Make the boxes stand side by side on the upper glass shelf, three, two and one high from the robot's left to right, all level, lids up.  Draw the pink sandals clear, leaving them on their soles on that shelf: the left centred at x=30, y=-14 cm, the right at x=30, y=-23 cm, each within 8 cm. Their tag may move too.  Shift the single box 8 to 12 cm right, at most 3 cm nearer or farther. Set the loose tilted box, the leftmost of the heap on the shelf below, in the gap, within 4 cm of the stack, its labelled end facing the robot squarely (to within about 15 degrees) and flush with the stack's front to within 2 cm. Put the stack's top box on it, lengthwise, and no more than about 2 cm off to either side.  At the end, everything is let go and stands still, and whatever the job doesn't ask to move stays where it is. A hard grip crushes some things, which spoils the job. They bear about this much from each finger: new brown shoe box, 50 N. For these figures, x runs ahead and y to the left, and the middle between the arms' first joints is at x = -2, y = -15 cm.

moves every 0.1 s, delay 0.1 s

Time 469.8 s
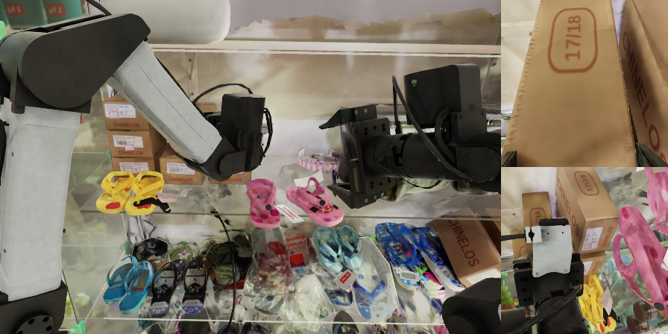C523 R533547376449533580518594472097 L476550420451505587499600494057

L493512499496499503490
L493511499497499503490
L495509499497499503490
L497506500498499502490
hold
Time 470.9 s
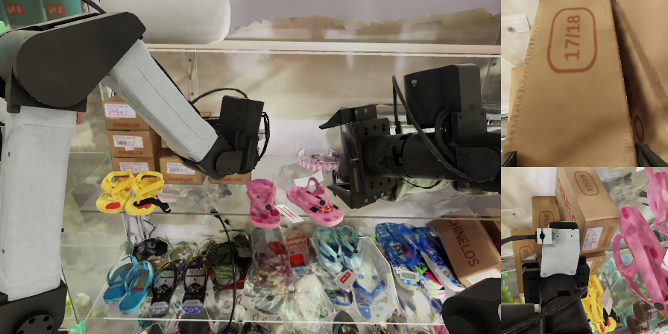C523 R533547376449533580518594472097 L473553419450511586496599485060

L504491507490512482521
L510479509493513475516
L512482500496510478510
L515487492499506482500
L518493486501504486500
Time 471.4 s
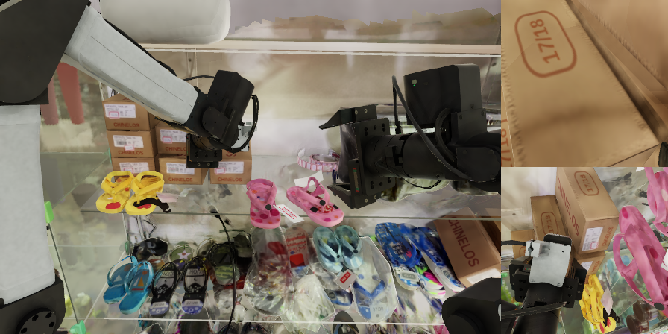C523 R533547376449533580518594472097 L469555420460535585502593463083

L518498484502503489500
L519497474505504492500
L521497462507506495500
L513491450506513496500
L500475448506518495500
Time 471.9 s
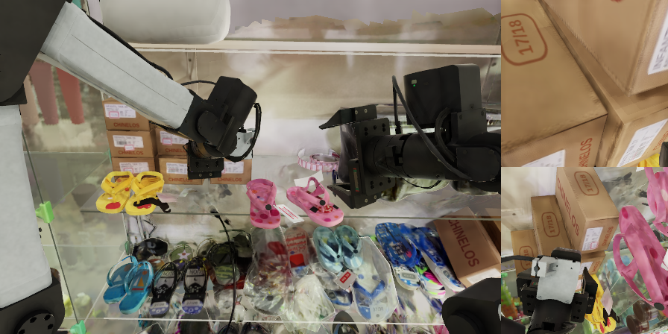C523 R533547376449533580518594472097 L472559411467539586505592461084

L493462450504522494500
L495462455502526495500
L501476466500524497500
L504486476499519498500
L508493487499513499500
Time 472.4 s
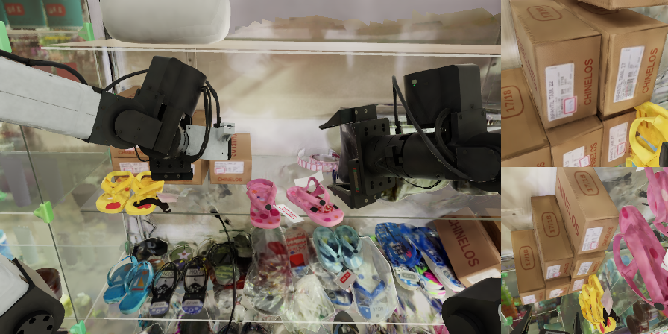C523 R533547376449533580518594472097 L465549393490538592501592462084

L509495492500508499500
L507495495502505498500
L505494496502503498500
L504493496502503498500
L504490497503502497500
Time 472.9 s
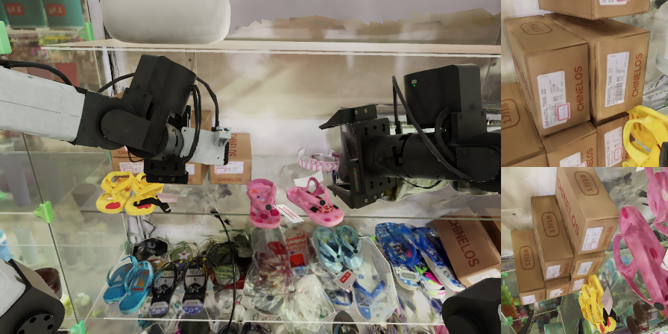C523 R533547376449533580518594472097 L466550392496541591497591459084

L504492497503502498500
L503495498
L503498499
L502499499
L502499499
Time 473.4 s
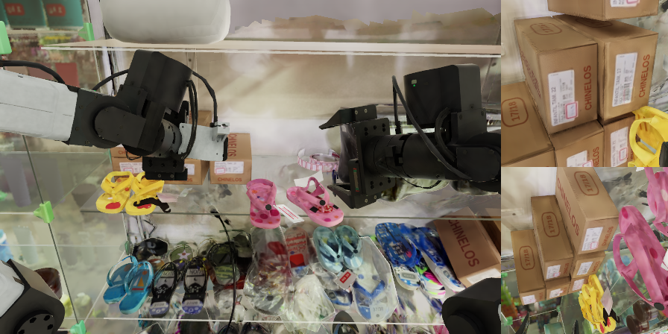C523 R533547376449533580518594472097 L466548391498539592498592461084

hold
hold
hold
hold
hold
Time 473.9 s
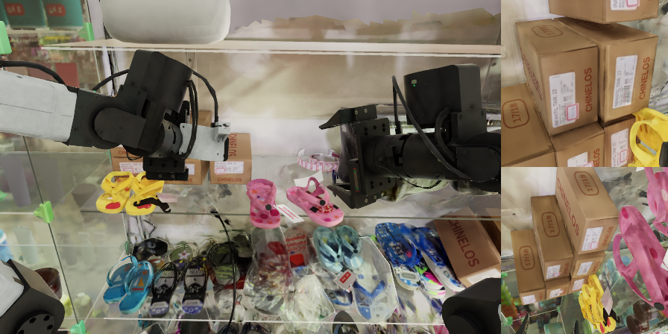C523 R533547376449533580518594472097 L467548391499539592498592461084

hold
hold
hold
hold
hold
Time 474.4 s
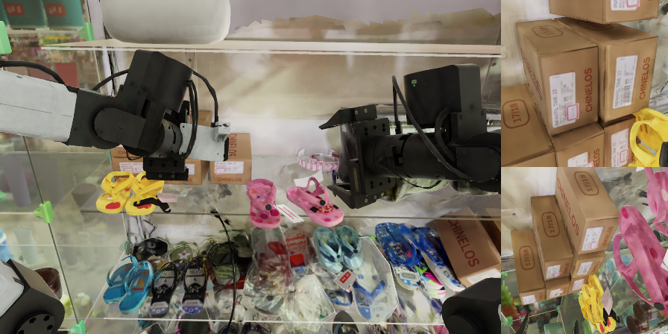C523 R533547376449533580518594472097 L467548391499539592498592461084

hold
hold
hold
hold
hold
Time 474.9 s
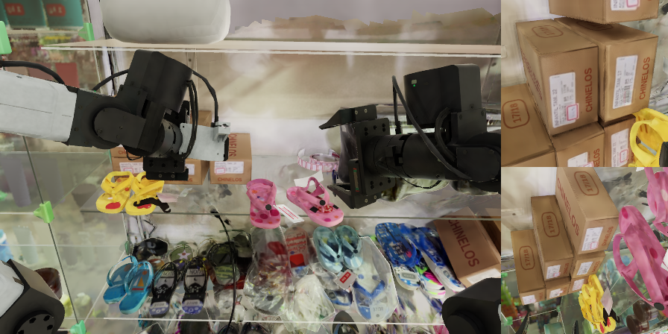C523 R533547376449533580518594472097 L467548391499539592498592461084

done
